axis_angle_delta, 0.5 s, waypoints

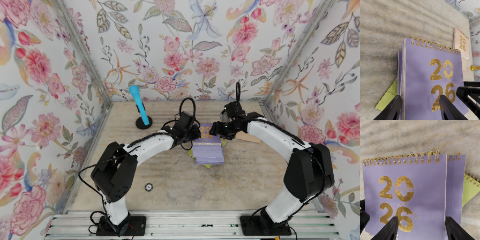R 388 -133 134, 32 36 -88, -4 -92 -39, 61. L 389 -22 137, 52 -48 -71, -1 -83 55, 50. Camera -61 60 798, 64 0 -77, 0 -100 0

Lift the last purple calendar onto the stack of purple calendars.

right position: 0.6 0.7 -0.2; rotation: 0.79 -0.10 0.60 10.8; gripper: 6.0
left position: 0.8 -5.6 0.8; rotation: -0.80 -0.48 -0.36 6.5; gripper: 4.9
